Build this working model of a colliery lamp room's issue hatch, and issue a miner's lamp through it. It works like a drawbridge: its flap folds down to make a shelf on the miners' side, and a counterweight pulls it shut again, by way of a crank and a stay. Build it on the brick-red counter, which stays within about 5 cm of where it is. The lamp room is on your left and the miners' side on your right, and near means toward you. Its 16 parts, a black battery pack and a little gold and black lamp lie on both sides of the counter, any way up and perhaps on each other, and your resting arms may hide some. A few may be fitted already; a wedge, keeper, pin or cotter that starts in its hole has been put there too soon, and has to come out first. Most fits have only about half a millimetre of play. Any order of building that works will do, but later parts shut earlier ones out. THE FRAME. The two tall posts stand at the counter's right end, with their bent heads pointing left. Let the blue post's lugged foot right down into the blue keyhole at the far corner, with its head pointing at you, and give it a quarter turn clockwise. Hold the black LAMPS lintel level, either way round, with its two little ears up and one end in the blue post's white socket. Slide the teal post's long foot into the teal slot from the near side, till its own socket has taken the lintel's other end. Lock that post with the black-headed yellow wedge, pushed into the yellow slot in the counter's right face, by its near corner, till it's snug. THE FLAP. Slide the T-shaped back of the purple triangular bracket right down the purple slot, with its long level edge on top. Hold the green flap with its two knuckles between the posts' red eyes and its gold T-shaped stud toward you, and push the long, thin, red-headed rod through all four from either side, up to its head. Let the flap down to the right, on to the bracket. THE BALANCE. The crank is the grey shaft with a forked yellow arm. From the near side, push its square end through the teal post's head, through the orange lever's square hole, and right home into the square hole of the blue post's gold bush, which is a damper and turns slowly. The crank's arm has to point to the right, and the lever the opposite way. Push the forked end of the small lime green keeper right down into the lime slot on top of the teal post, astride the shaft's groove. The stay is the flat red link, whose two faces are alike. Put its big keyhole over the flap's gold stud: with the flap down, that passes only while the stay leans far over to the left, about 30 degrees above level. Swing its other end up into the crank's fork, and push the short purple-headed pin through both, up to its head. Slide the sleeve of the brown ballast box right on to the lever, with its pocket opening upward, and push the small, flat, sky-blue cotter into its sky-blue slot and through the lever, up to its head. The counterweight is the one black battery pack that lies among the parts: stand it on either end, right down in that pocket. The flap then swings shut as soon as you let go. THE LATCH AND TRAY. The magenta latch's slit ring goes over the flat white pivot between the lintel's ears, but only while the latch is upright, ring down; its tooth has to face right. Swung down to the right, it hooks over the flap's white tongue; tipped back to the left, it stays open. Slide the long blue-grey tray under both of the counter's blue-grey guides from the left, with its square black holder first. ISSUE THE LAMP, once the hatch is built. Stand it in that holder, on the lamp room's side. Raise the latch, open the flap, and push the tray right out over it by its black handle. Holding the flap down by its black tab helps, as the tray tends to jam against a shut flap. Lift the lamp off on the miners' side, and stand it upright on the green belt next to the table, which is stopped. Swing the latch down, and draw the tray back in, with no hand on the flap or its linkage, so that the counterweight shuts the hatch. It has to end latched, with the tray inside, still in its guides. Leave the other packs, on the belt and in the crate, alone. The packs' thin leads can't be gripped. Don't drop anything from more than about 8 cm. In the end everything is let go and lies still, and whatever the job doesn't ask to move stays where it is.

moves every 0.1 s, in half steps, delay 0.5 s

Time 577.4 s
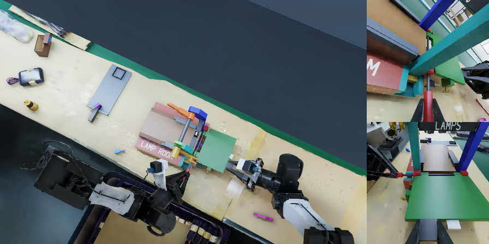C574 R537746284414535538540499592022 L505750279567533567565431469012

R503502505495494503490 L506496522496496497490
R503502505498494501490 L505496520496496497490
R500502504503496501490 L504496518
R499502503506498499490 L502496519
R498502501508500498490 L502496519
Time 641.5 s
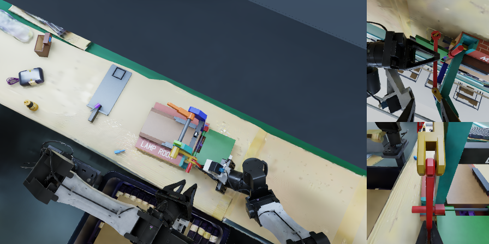C574 R514743282415538536539501592005 L505720267552552568416545531036

L435412618462436458500
L446432604460440455500
L452448601459440453500
L453454601458440451500
L446462609460436450500
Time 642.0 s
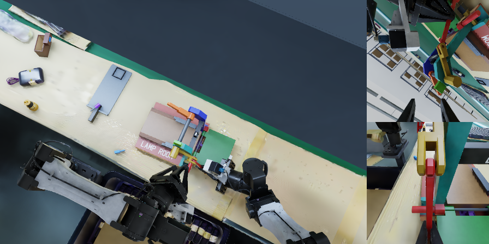C574 R514743282415538536539501592005 L497697283540554574425566492036

L441468611461434452500
L430486612462432458500
L424500613464432462500
L416524610461430470500
L410542606460430477500
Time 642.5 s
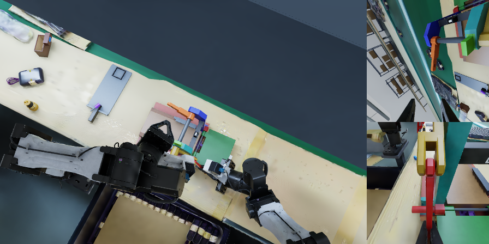C574 R514743282415538536539501592005 L486686306525562574456576452036

L408570594458432487500
L407590583454436493500
L409610564449440500500
L412622556445442502500
L416638539439448507500
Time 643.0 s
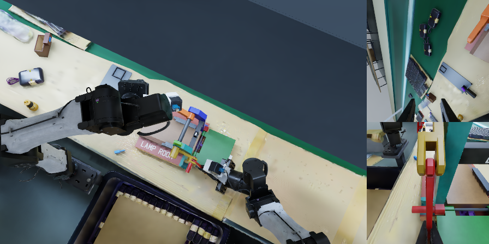C574 R514743282415538536539501592005 L469686332503574567502567426036

L418648524436450509500
L424648504433454508500
L429648490432456506500
L444634476436462505500
L454624465438466506500
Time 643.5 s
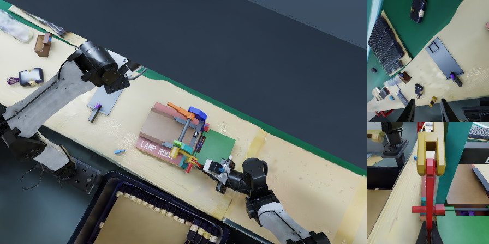C574 R514743282415538536539501592005 L446706348476590538536544418036

L474602459444476505500
L483588455451480504500
L498574463462486503500
L506564471472490502500
L509542482480492501500
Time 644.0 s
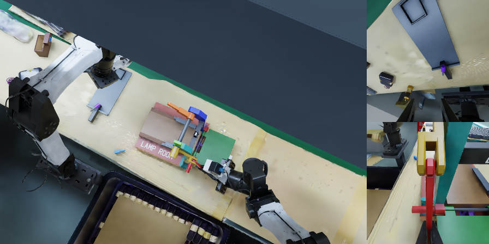C574 R514743282415538536539501592005 L430733348464593490559514420036

L506524486487494502500
L504512489491494500500
L501508488492496502500
L499506489492496502500
L498506487490496503500
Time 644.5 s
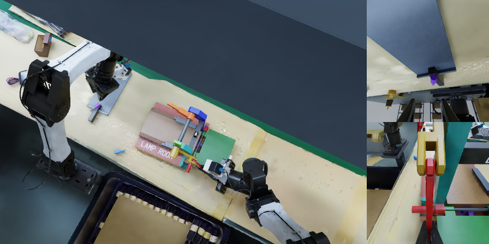C574 R514743282415538536539501592005 L428747343463587469564500423036

L498506487490496503500
L499504489493496504500
L498498492
L497496495
L496496497
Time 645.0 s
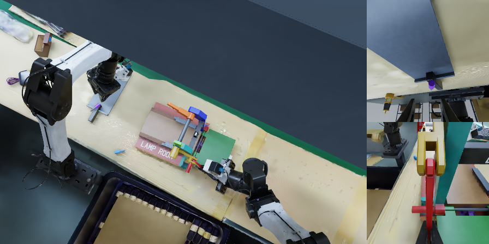C574 R514743282415538536539501592005 L429748343464588468565499424036

hold
hold
hold
hold
L498504496
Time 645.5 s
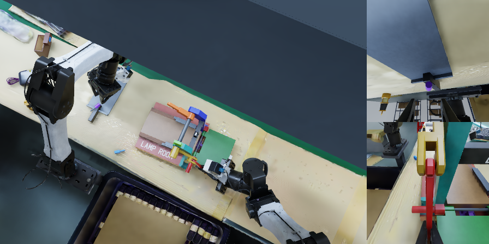C574 R514743282415538536539501592005 L429748341463586464566497425036

L495510494503502501500
L491518491
L490522494
L492522502508500498500
L495522504509500496500
L496518506509500496500
L495516509509500496500
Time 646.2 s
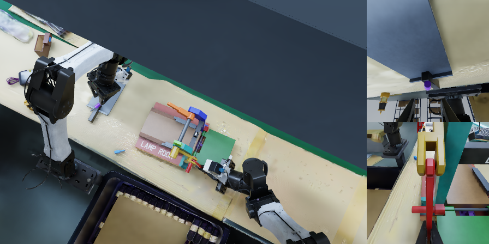C574 R514743282415538536539501592005 L427749339462584462566496425036

L496512511509500496500
L496510511509500496500
L497506508510502497500
L497504508510502497500
L498500510508502498500
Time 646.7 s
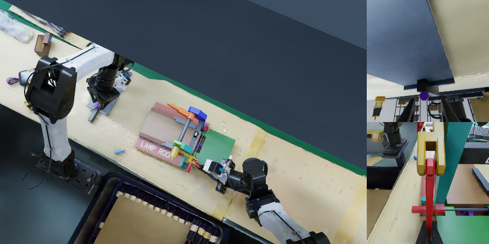C574 R514743282415538536539501592005 L426754337462584461567496425036

L500496513509502496500
L500496513510502497500
L500496513510502497500
L499494512507502496500
L499496507
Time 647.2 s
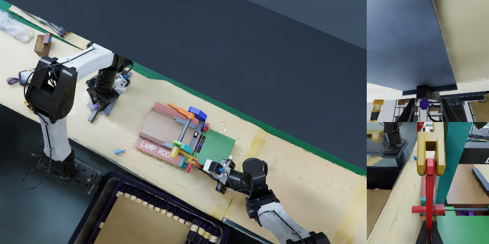C574 R514743282415538536539501592005 L425756336462584461567496426036

L497498504
hold
hold
hold
hold
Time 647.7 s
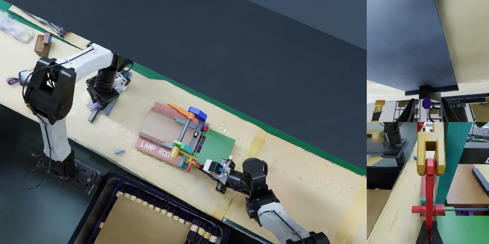C574 R514743282415538536539501592005 L426755338463586464567498426036

L500498500
L500496500
L500496500500500500479
L502498499500498500479
L502498499500498500488
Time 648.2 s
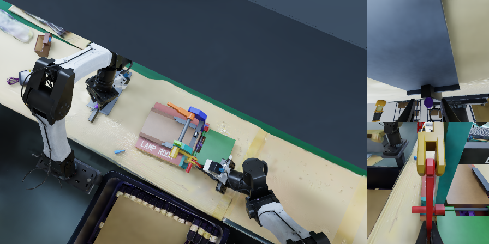C574 R514743282415538536539501592005 L425755338463586465566498425036

L500498500
L500496500
L502498499
L502498499500500500485
L502498499500500500485
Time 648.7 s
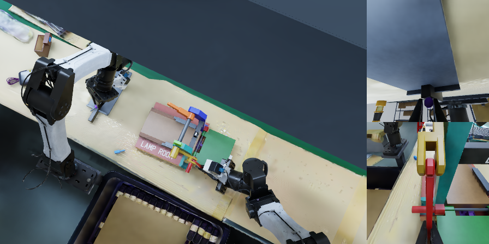C574 R514743282415538536539501592005 L425755338463586465566498425016

L502498499500500500491
L502498499500500500491
L502498499500500500491
hold
hold
hold
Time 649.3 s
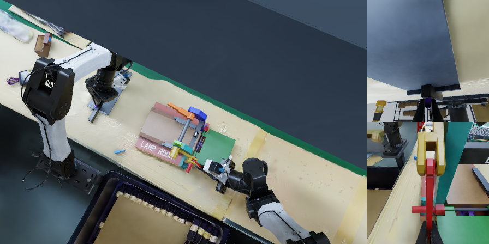C574 R514743282415538536539501592006 L425755338463586465566498425010

hold
L500474500
L500450500500502500491
L506434495503512496491
L512430488505524496491
L517432472505542493491
L524434466505556493491
L529434459508568489491
L527436451506574490491
L527444442507580492491
L531448440507582492491
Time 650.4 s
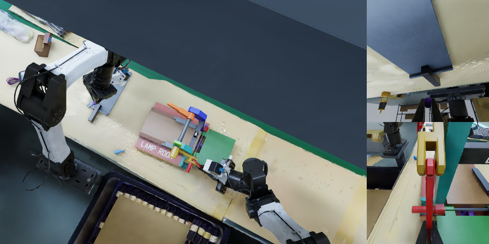C574 R514743282415538536539501592006 L427744337464589472560499420010

L534458437508582494491
L539464439510582493491
L542472435511582495491
L546476435513580494491
L553482434514578493491
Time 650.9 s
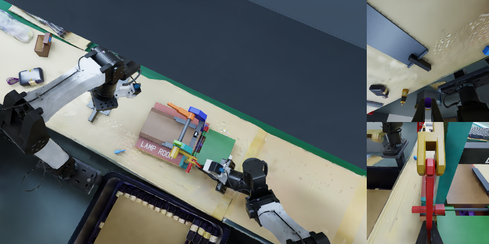C574 R514743282415538536539501592006 L435729327466594497518504402010

L557488434516578492491
L565494433518576491491
L574498433519576489491
L585502432521576488491
L594504432522576485491
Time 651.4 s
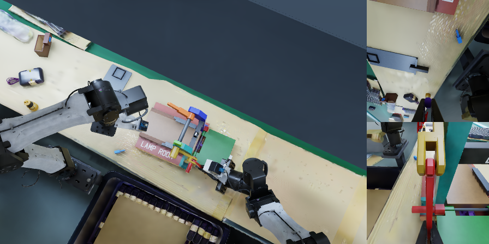C574 R514743282415538536539501592006 L444720311479596520465512407010

L604508431523574482491
L613512431522574481491
L624520431524574481491
L633522431523574480491
L627522440522566481491
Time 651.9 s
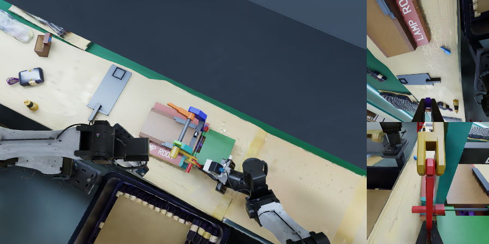C574 R514743282415538536539501592006 L455718295500594535424523439010

L616520450520556481491
L601518460518546482491
L592518464514542484491
L586518467513538485491
L584518468513534485491
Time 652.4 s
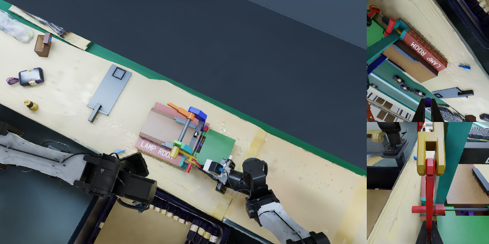C574 R514743282415538536539501592006 L472719281526588539408534483010

L586518467513534485491
L586520467514534487491
L587520469513532485491
L586520471511532486491
L581518478509528487491
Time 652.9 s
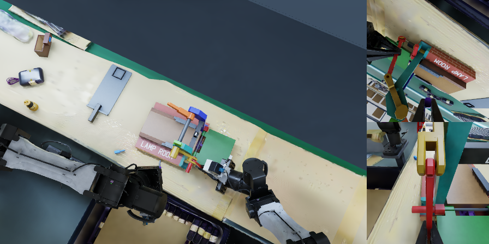C574 R514743282415538536539501592006 L485721276541584537409541508010

L573516485507524488491
L561514497505516488491
L552514510502510490491
L542516508501506493491
L534516501499506494491
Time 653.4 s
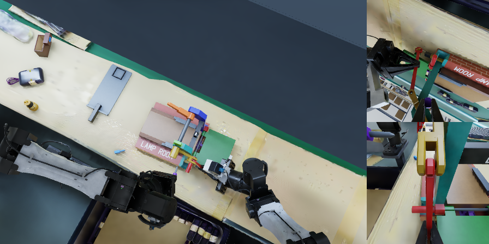C574 R514743282415538536539501592006 L496723271551579533414544527010

L530518492500506496491
L525518492498504496491
L525518492
L523518493
L522514494
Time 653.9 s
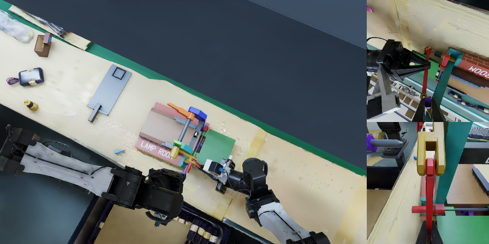C574 R514743282415538536539501592006 L501723273555577532417545533010

L516506497
L513498498
L506496499
hold
hold
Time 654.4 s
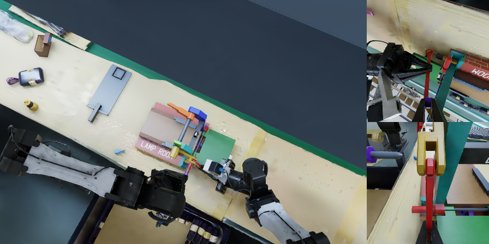C574 R514743282415538536539501592006 L503725273555577531418545535010

hold
hold
R500498500498494501495 L499502503502500499491
R502496499496488500495 L499502507
R499496498496486500495 L500500509505500497491
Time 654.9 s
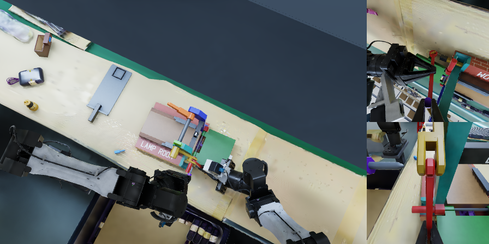C574 R514743282415538536539501592006 L504725272557576530419547534010

R498498496496488502495 L503496510505500497491
R497500495498492501495 L504492507505500496491
R497500495 L505490506505500496491
R498500496 L504490507
R498500496 L503490505
R498500496 L501490506
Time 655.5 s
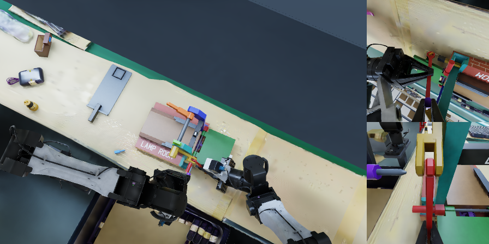C574 R514742283414539532536502593006 L504726273557577531419546535010

R498500496 L501490506
L501490506
L502492504
L501492502
L500494500
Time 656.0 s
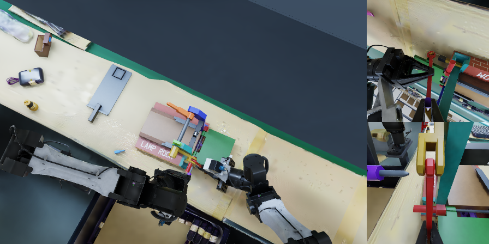C574 R514742282413539531534502594006 L504726273557576531419546536010

L500494500
L500494500
L500494500
L500494500
L500494500
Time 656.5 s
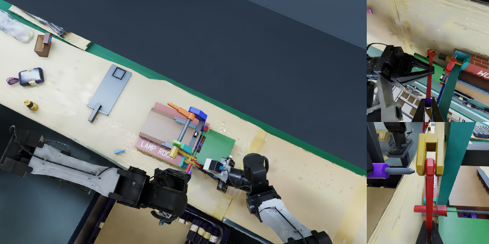C574 R513742282413539530534503594006 L504726274557575533419546536010

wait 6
L500498500497500499491
L499498503
hold
L500498500496504500491
hold
hold
L500502500
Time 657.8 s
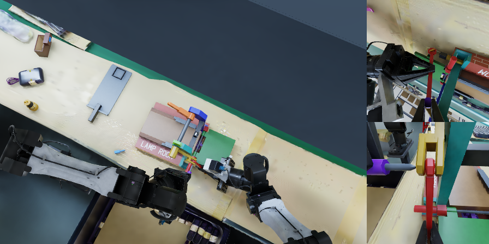C574 R513742282413539530534503594006 L504725274558575533419547536010

L501504502
L502504504
L503502505
L503502505
L503502505
